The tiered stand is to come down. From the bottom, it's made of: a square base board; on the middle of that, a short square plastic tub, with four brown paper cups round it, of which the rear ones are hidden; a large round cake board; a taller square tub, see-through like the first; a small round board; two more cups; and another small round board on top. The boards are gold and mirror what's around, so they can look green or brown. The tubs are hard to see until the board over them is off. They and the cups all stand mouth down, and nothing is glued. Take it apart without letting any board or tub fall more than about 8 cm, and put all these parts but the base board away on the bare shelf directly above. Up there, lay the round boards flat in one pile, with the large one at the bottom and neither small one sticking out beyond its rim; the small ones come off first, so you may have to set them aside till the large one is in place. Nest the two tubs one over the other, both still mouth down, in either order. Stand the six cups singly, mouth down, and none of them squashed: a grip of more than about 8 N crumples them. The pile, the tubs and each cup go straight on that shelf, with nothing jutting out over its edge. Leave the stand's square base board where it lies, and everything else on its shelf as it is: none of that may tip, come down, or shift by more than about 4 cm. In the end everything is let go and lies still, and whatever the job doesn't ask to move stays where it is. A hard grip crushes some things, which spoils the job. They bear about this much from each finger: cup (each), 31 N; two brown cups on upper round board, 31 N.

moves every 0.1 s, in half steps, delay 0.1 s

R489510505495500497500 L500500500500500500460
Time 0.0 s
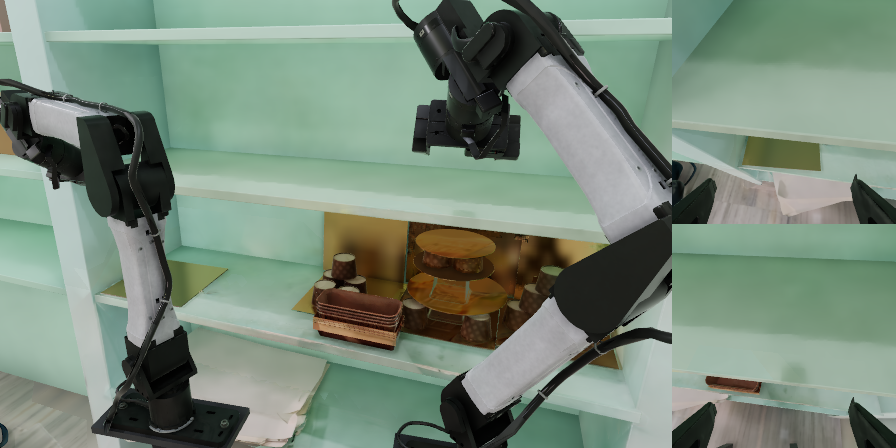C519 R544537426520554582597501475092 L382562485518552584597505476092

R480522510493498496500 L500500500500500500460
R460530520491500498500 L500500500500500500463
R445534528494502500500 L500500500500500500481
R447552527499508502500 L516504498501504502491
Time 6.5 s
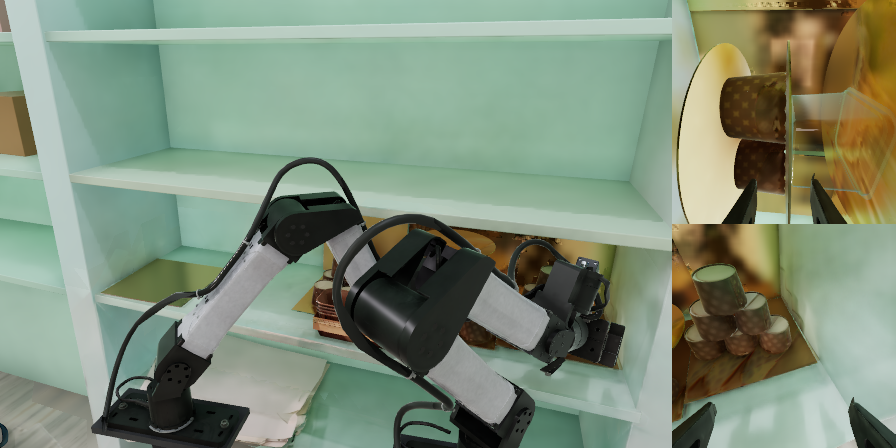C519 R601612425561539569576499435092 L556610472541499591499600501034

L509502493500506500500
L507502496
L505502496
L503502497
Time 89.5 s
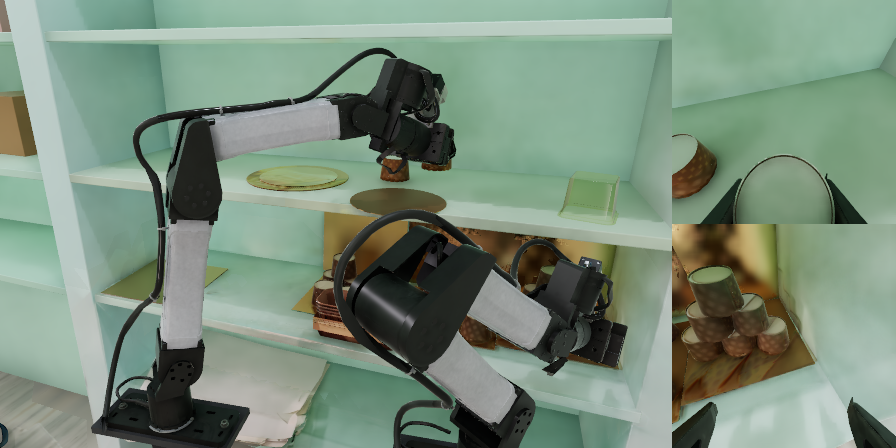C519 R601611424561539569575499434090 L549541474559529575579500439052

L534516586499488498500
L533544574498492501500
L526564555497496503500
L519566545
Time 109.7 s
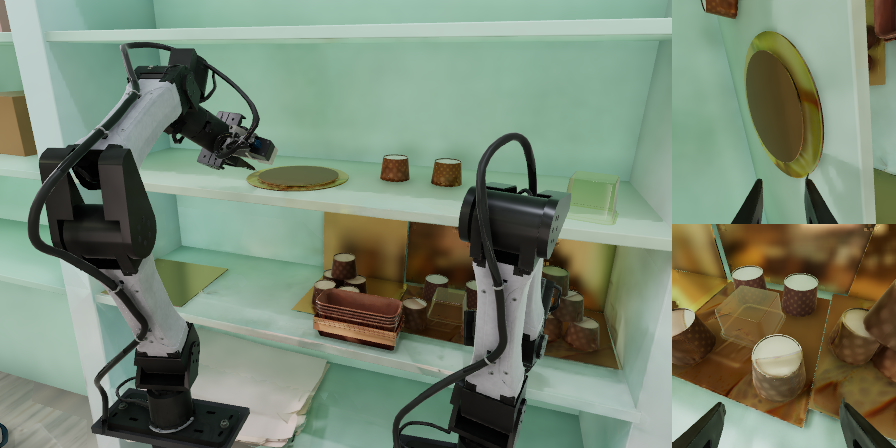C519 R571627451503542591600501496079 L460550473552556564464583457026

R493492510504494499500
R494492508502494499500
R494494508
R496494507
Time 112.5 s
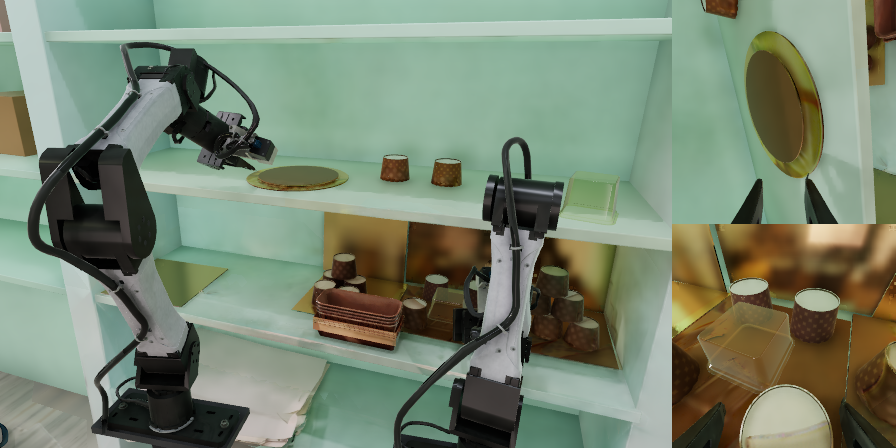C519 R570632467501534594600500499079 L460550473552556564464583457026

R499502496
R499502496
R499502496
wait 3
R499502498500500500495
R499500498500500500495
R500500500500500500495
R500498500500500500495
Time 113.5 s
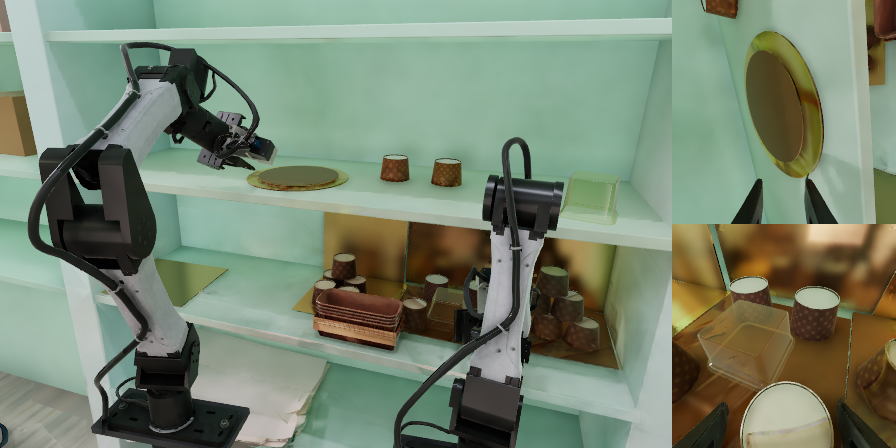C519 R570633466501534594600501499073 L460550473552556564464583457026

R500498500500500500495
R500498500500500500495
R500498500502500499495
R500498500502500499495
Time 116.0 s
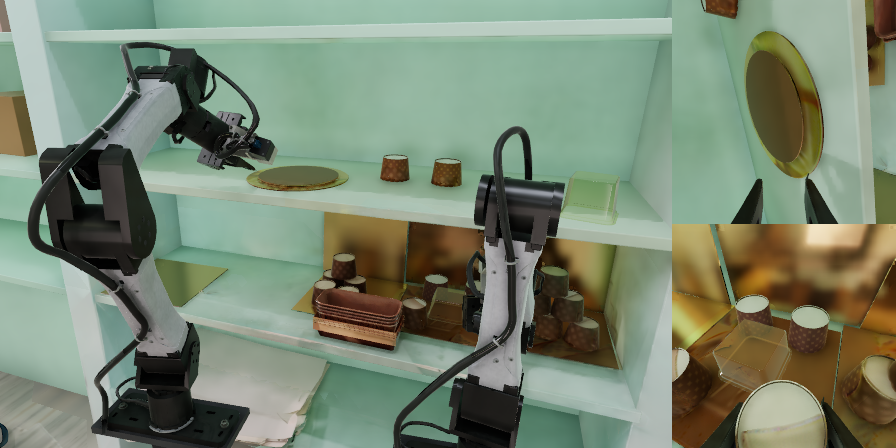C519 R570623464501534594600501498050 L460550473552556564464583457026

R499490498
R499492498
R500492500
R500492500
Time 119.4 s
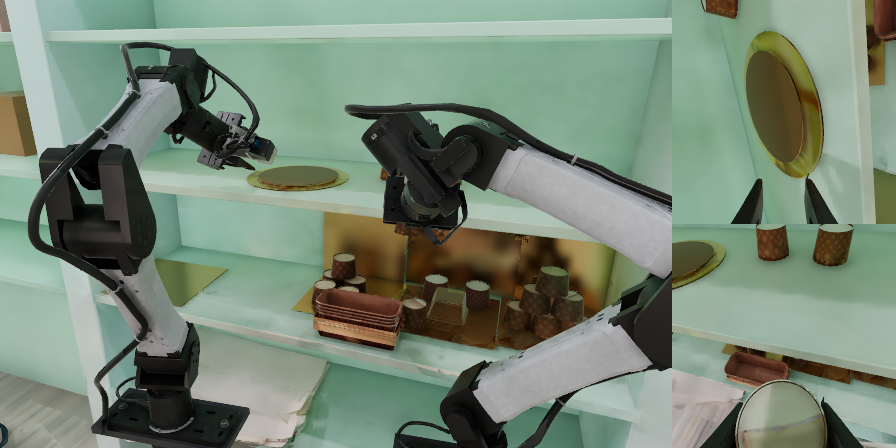C519 R530555429510543590599507486050 L460550473552556564464583457026

R561424562510508485500
R554456566503500481500
R553484577497494480500
R553496585494490485500
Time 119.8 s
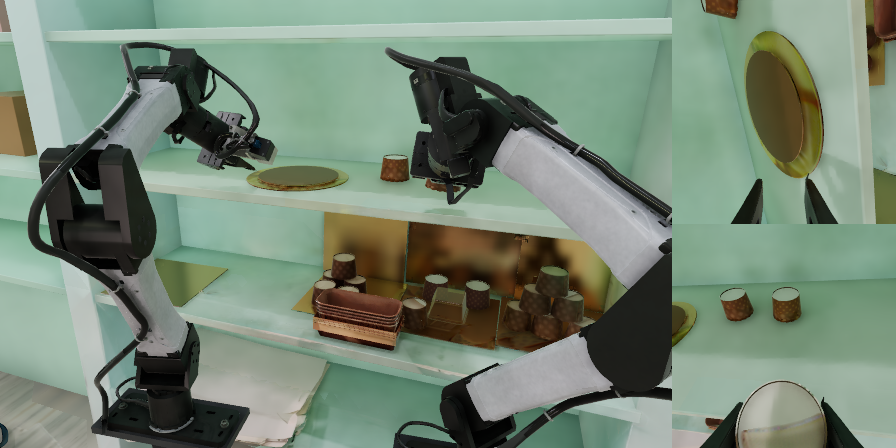C519 R545544439524535591596507473050 L460550473552556564464583457026

R564500596496488487500
R571498607499486490500
R576484609504488491500
R576470607510488491500
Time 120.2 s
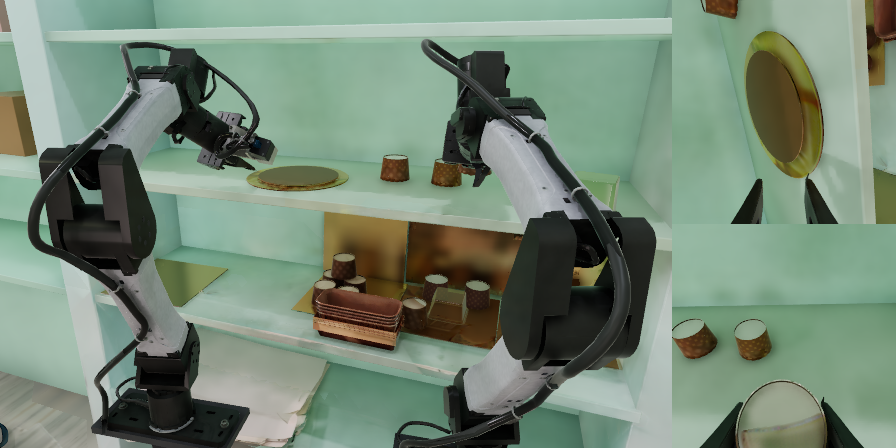C519 R562543455530532590595503468050 L460550473552556564464583457026

R567466598510490493500
R561478583509492493500
R547502570503494497500
R539526564499496498500
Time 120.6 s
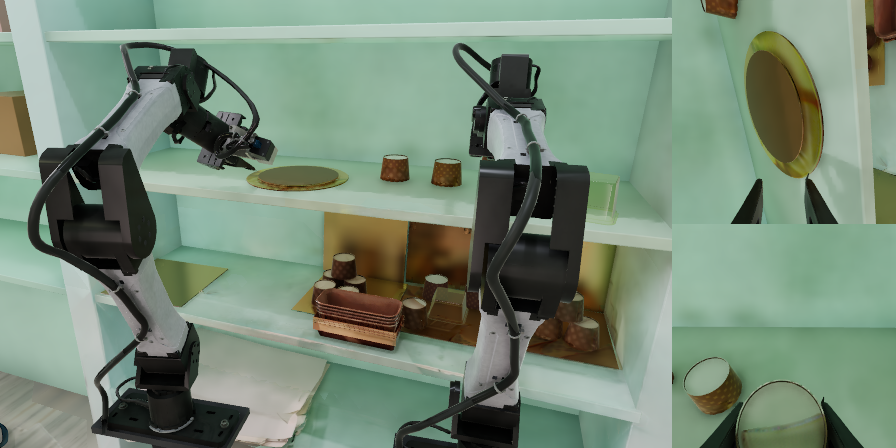C519 R575543469530530591595501468050 L460550473552556564464583457026

R525542553
R517552545
R507576531492498500500
R505594526483500505500
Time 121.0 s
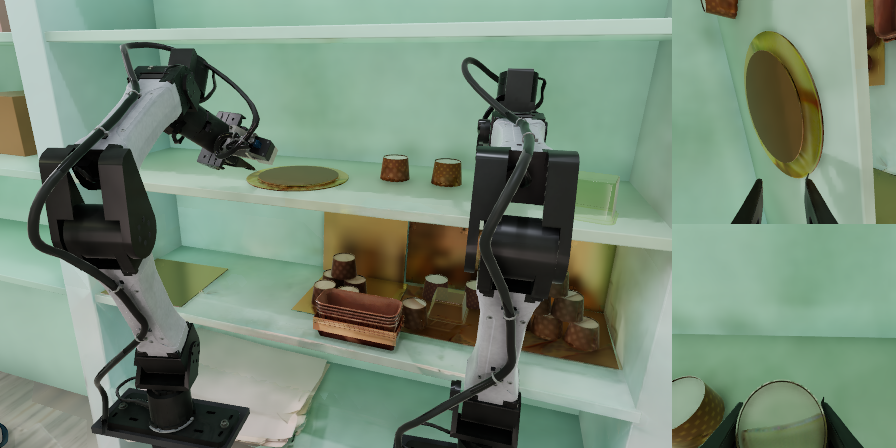C519 R578549476529528591595501470050 L460550473552556564464583457026

R503570518487500504500
R502538514492500502500
R501516512
R501510510
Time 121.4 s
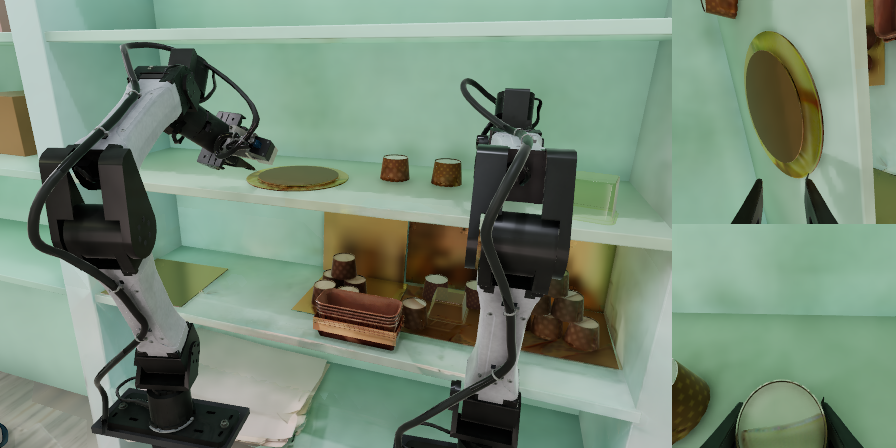C519 R578556476528534590595501470050 L460550473552556564464583457026

R501510510
R501510510
R501510510
R500508506
R501504504
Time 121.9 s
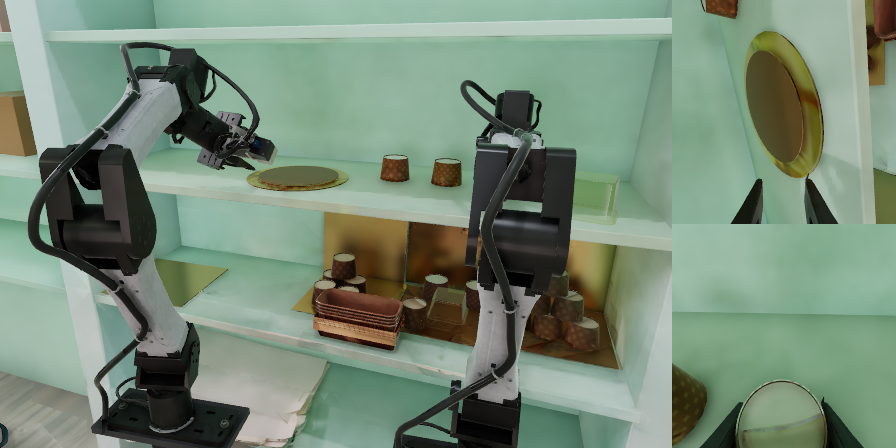C519 R578557478528535589595501470050 L460550473552556564464583457026

hold
hold
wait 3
R500500500500500500516
R500500500500500500516
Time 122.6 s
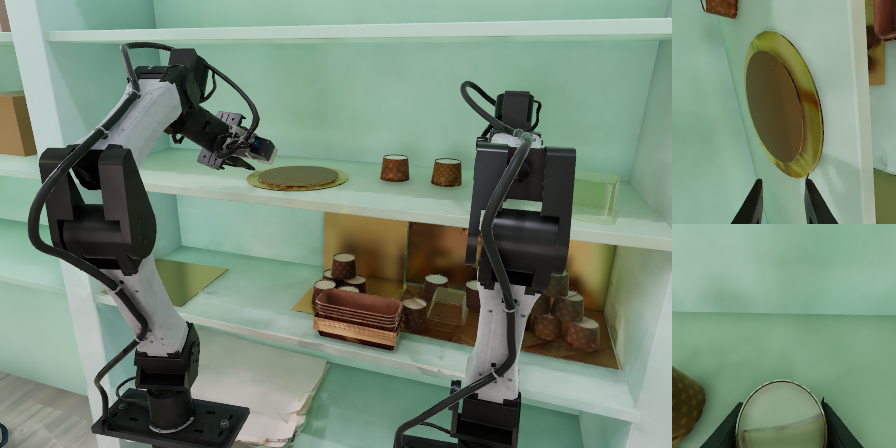C519 R578557478528534589595501470058 L460550473552556564464583457026

R500500500500500500509
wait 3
R496462487508500498500
R491422476517500493500
R483404453517500493500
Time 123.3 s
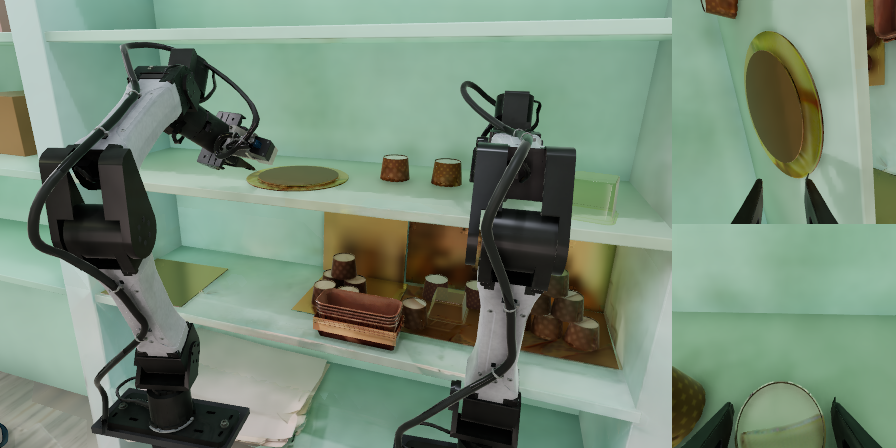C519 R578557477528534590595501470066 L460550473552556564464583457026

R473392435515500494500
R463410427510498497500
R455438428502498499500
R435474425494496502500
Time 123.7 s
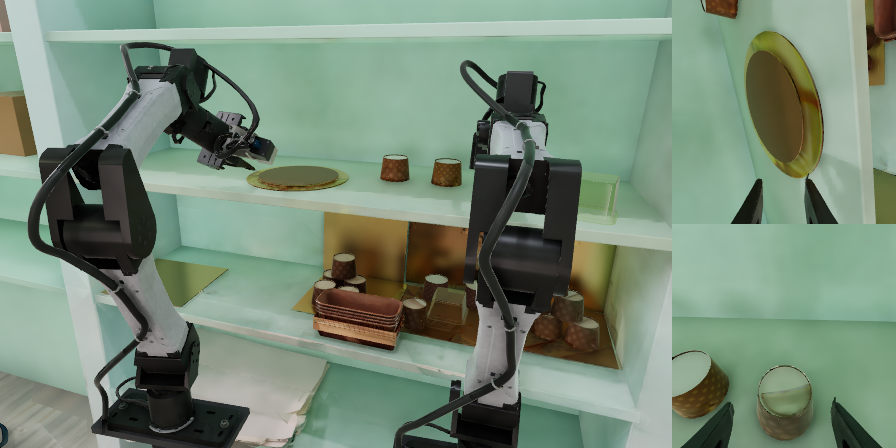C519 R573549467527534590596501471066 L460550473552556564464583457026

R423490420490496503500
R409478405494496502500
R403470392499498502500
R410482394499500502500
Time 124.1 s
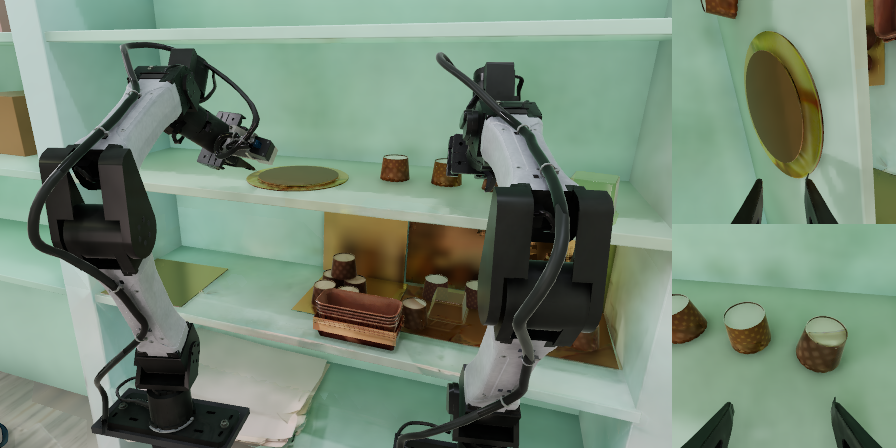C519 R555550453518544588598498481066 L460550473552556564464583457026

R424494401497506505500
R442512412495512505500
R457522421495518505500
R472542429496524507500
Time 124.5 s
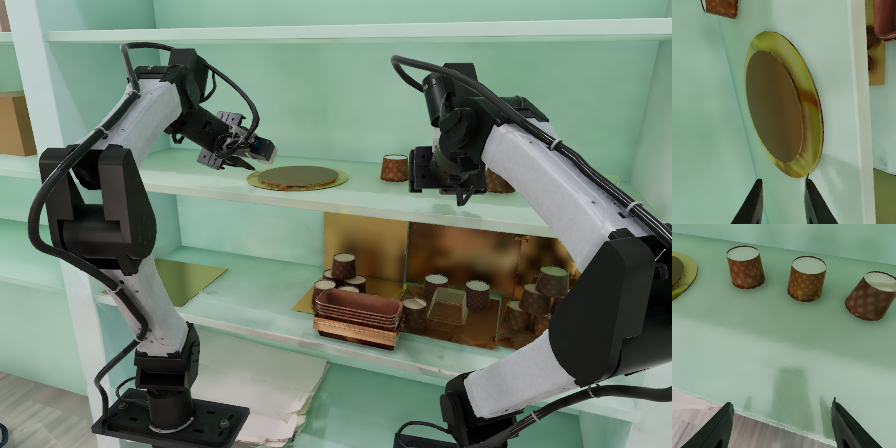C519 R537555437509552585600496492066 L460550473552556564464583457026

R482560436498528509500
R492590448497530513500
R493608458497532518500
R506624469495532518500
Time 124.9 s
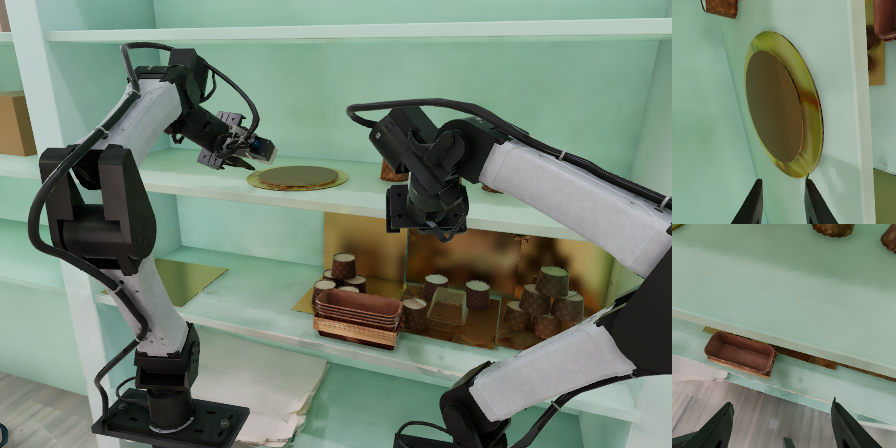C519 R530573426512561579599495488066 L460550473552556564464583457026

R512634476493532519500
R518632491496520516500
R515628502499506513500
R520608513502492506500
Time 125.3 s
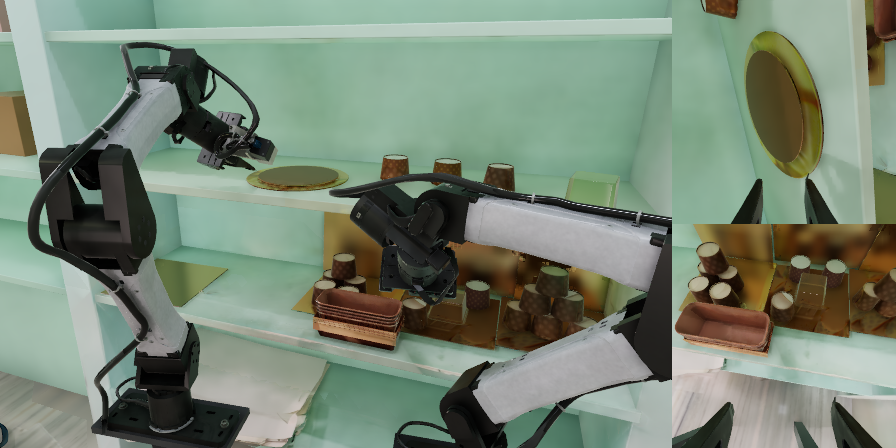C519 R531597425514565575598504478066 L460550473552556564464583457026

R524592520501480496500
R523572529503468489500
R519562532504460484500
R516558533503452482500
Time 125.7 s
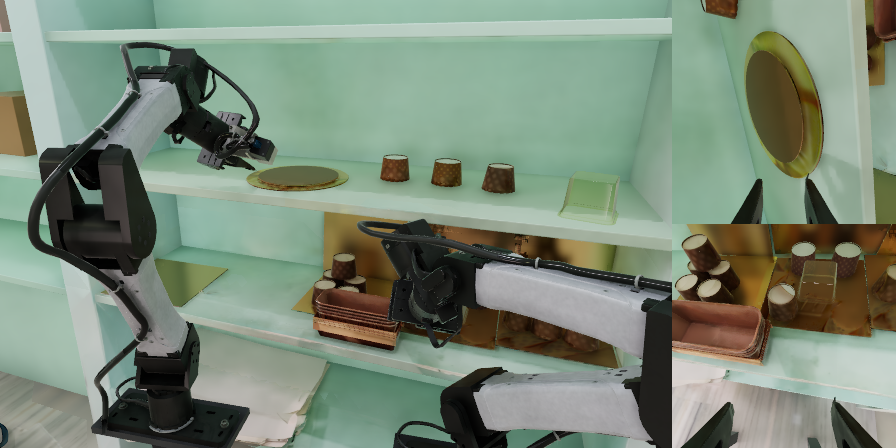C519 R536609432509559580598509483066 L460550473552556564464583457026

R510556535503446482500
R502548537504442486500
R492540540507438490500
R489532543510436493500
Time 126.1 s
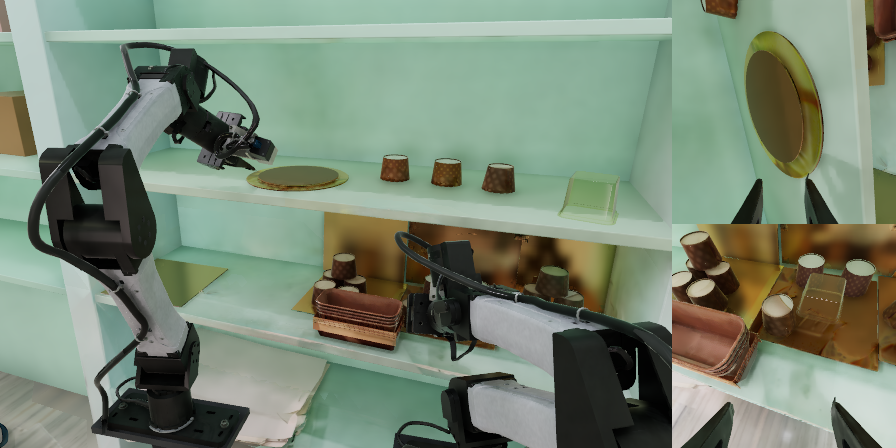C519 R542616441499553585600503499066 L460550473552556564464583457026

R485526544513436496500
R486518546516436498500
R486512546517438501500
R488512545518440503500
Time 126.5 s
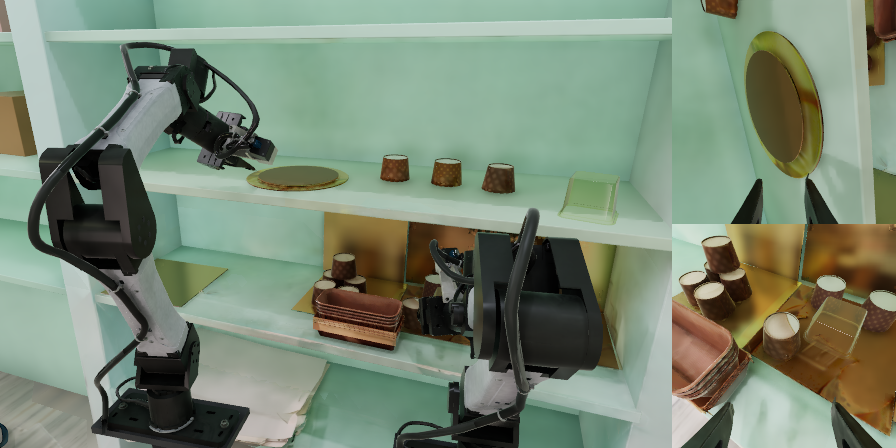C519 R546621450480547586597500522066 L460550473552556564464583457026

R491504550521442507500
R499490563527442507500
R503490563529442508500
R497490549525450508500
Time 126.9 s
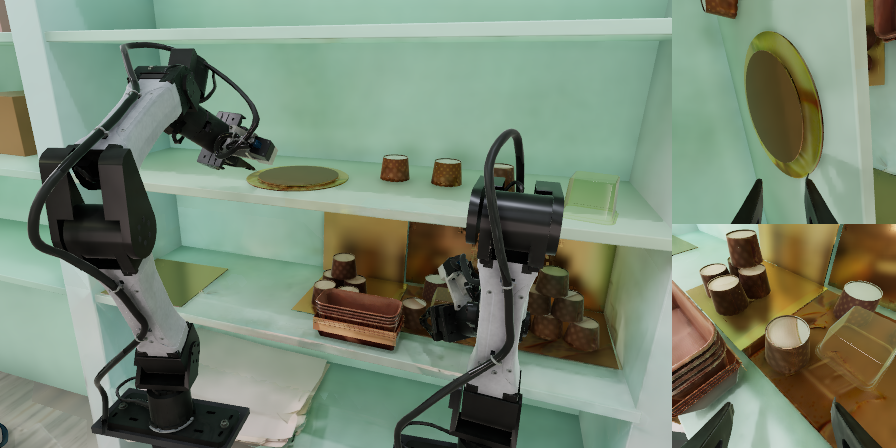C519 R548626459457540581589503545066 L460550473552556564464583457027

R490488532521458507500
R488480516518472503500
R493480510513484503500
R498482507509490502500
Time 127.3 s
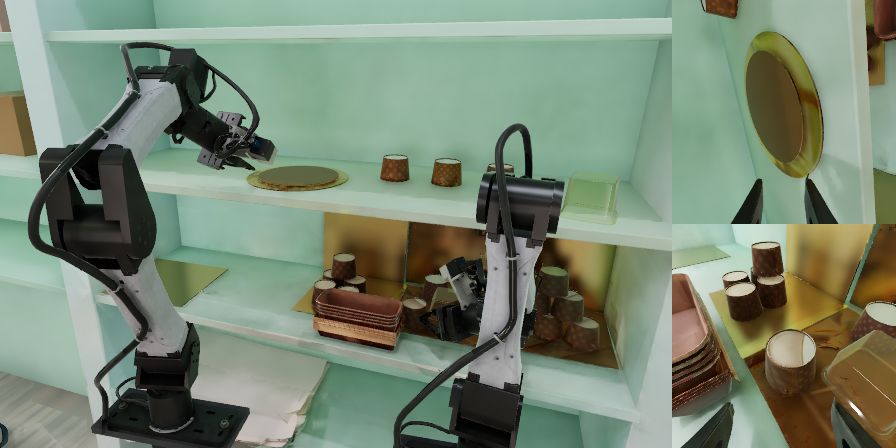C519 R546626462444533576581502559066 L460550473552556564464583457027

R502484508506494500500
R505484509506496500500
R505486511
R504490507
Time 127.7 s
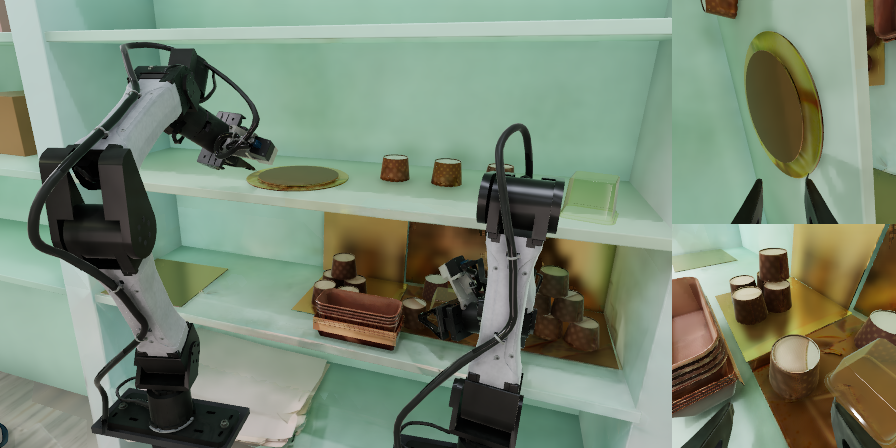C519 R546625463442531575580501560066 L460550473552556564464583457027

R503494503
hold
hold
hold
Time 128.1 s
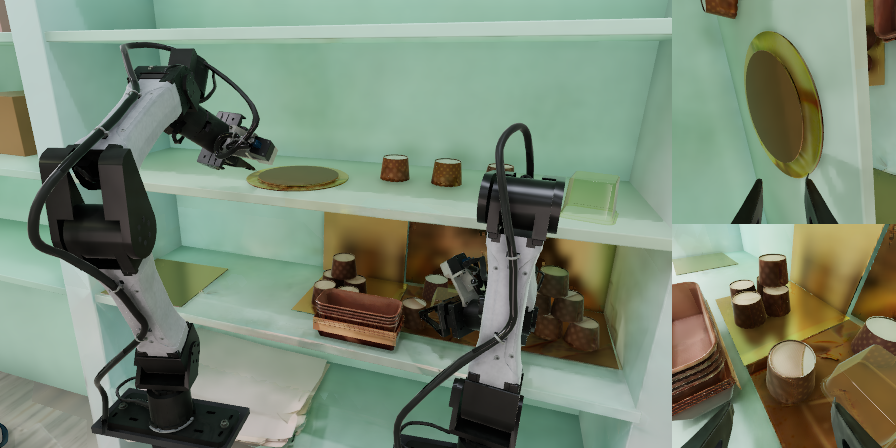C519 R546624463442530575579500561066 L460550473552556564464583457027

hold
R491514507498504499500
R485524513496506499500
R481530530495512497500
R476532540492516500500
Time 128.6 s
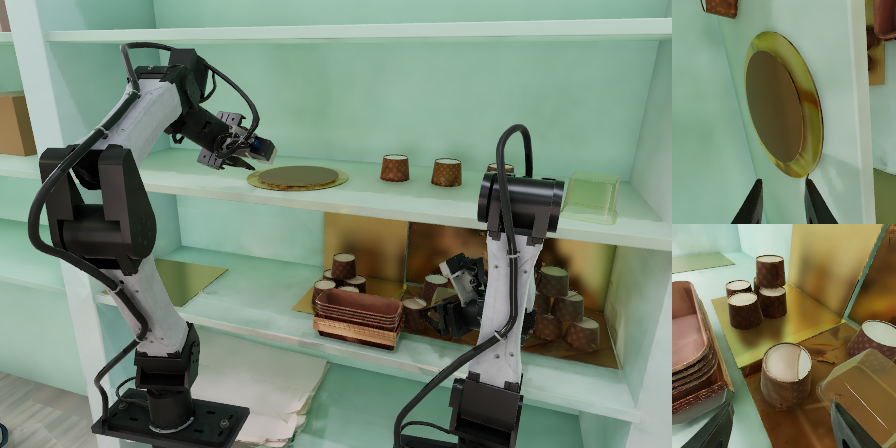C519 R546625466443529577580496560066 L460550473552556564464583457027

R475532544490522501500
R478532548488524503500
R484528540488524503500
R492524531487522504500
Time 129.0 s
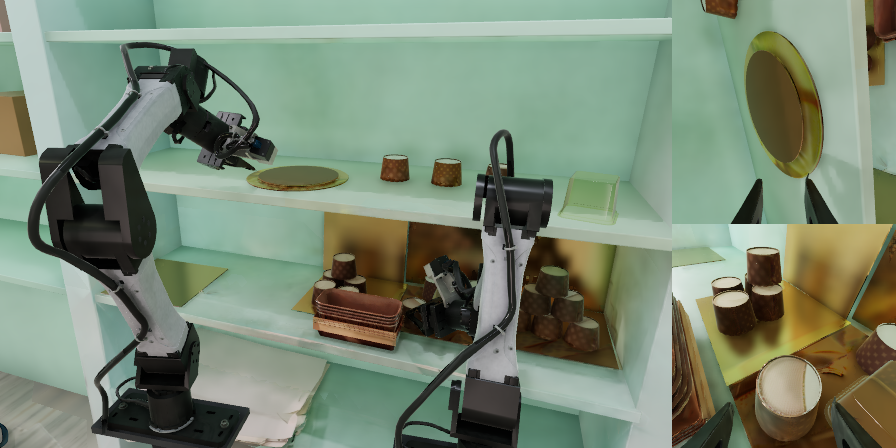C519 R541630472448531579583497556066 L460550473552556564464583457027

R499516519490518503500
R502506514494514502500
R500504508496510501500
R497502505498506501500
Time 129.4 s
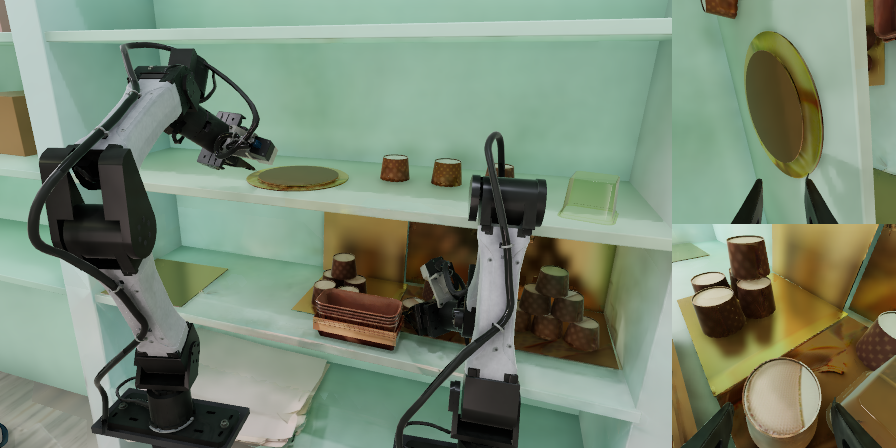C519 R541631474453534581586500551066 L460550473552556564464583457027

R497500505
R497500503
R497500503
hold
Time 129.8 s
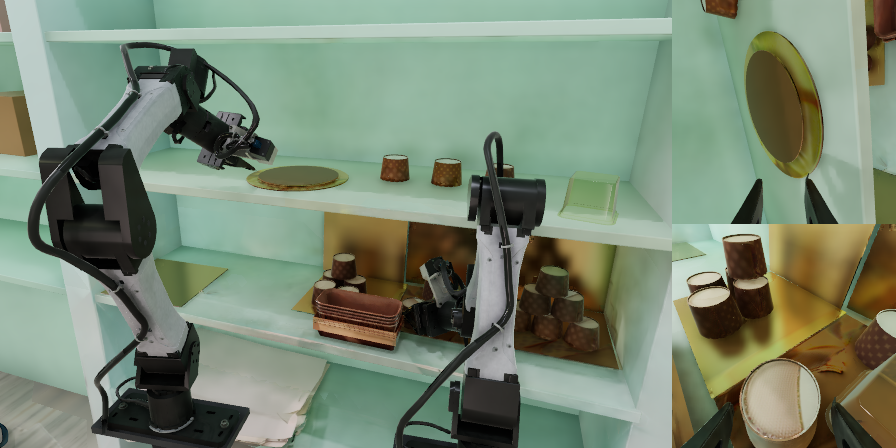C519 R541631475454534582587500549066 L460550473552556564464583457027

hold
hold
R499500498500500500495
R499500498500500500495
